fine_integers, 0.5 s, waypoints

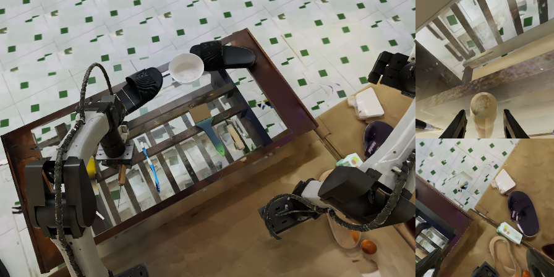R 156 -518 317, 32 -33 -89, -74 -67 -1, 93. L 327 148 16, -25 11 -96, -40 -92 0, 42. Camera 11 -1 860, 32 -14 -94, -40 -92 0
15647,-51812,31710,26376,-11741,6522,9320,32688,14778,1569,-29922,6163,4151,4156

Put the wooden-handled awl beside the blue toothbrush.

15665,-51820,31714,26379,-11736,6530,9320,32757,14747,1531,-29942,6181,4074,0
